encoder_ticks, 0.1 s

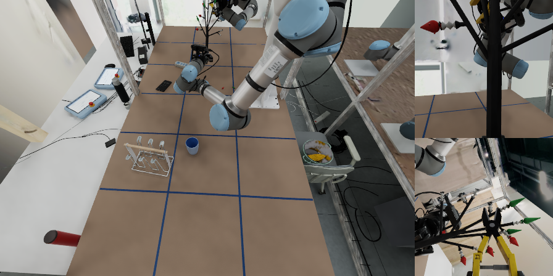R joints 38 -83 127 -3 90 -44, 388 -160 553, 45 89 6, 30 -21 93, 50. L joints -45 -136 -72 -209 -137 -34, 421 18 368, -26 -95 -17, -96 26 0, 15. Camera 373 1108 1006, 2 -57 -82, -100 -4 0
2479,1103,3497,2013,3074,1545,50,1532,503,1232,-332,488,1665,15

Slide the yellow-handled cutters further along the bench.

2502,1061,3559,1920,3124,1765,50,1532,503,1232,-332,488,1665,0
